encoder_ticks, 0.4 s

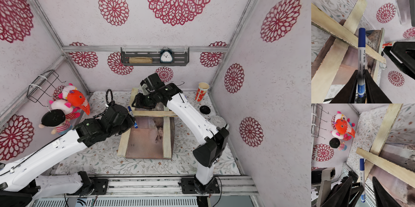R joints 35 106 115 -61 -26 32, 337 36 305, 21 69 -69, 32 -72 -62, 46. L joints -48 75 71 -40 -14 -72, 272 58 261, 65 -34 -68, 26 -74 62, 15. Camera -59 -61 796, 64 -1 -77, -1 -100 0
2449,3259,3353,1355,1750,2417,46,1501,2902,2858,1592,1883,1224,15

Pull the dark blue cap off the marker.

2457,3268,3340,1379,1752,2422,46,1501,2905,2858,1590,1883,1224,0
